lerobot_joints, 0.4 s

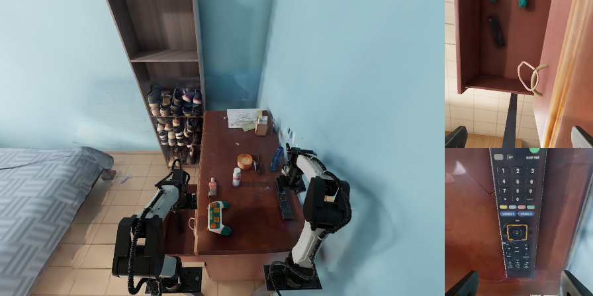R joints -9 108 85 -72 0 -7, 324 -284 89, -9 1 -100, -5 -100 0, 75. L joints -2 84 51 -48 -2 -9, 269 224 61, 16 2 -99, 12 -99 0, 94. Camera -96 43 839, 70 -1 -72, -2 -100 0
{"right_j1.pos": -9.5, "right_j2.pos": 108.1, "right_j3.pos": 84.8, "right_j4.pos": -72.1, "right_j5.pos": 0.3, "right_j6.pos": -6.7, "right_grip.pos": 79, "left_j1.pos": -2.1, "left_j2.pos": 84.0, "left_j3.pos": 51.0, "left_j4.pos": -47.8, "left_j5.pos": -1.5, "left_j6.pos": -8.8, "left_grip.pos": 100}

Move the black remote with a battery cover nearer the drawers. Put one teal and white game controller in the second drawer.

{"right_j1.pos": -9.5, "right_j2.pos": 108.1, "right_j3.pos": 84.8, "right_j4.pos": -72.1, "right_j5.pos": 0.3, "right_j6.pos": -6.8, "right_grip.pos": 79, "left_j1.pos": -13.4, "left_j2.pos": 78.3, "left_j3.pos": 58.2, "left_j4.pos": -62.1, "left_j5.pos": -4.0, "left_j6.pos": -20.2, "left_grip.pos": 100}
